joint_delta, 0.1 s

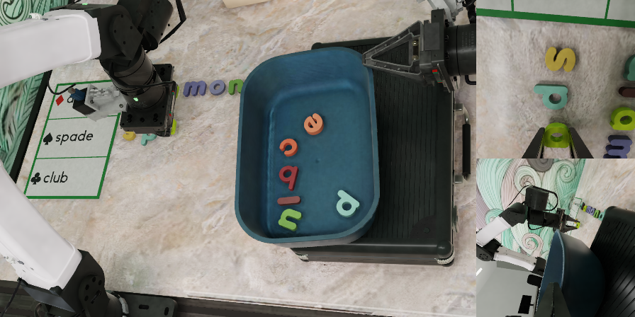R joints 15 115 42 65 -75 68, 320 -48 132, -1 100 -4, 24 -3 -97, 0. L joints -9 104 61 -48 -10 -104, 299 289 24, 0 18 -98, 100 9 2, 23. Camera -121 -205 779, 40 40 -83, 17 -92 -36

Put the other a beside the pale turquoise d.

L503519500504502497496
